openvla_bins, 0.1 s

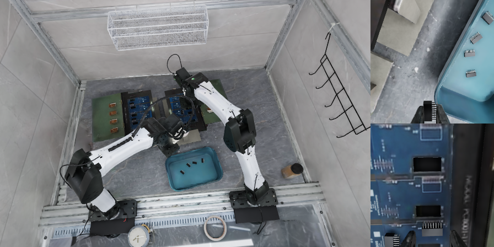R 24 -83 995, -3 26 97, 97 -22 9, 32. L -65 110 898, 15 36 92, 64 68 -36, 13. Camera 973, -1 -47 -88

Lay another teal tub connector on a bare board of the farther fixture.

129 127 123 129 128 132 94 110 114 130 129 135 137 17
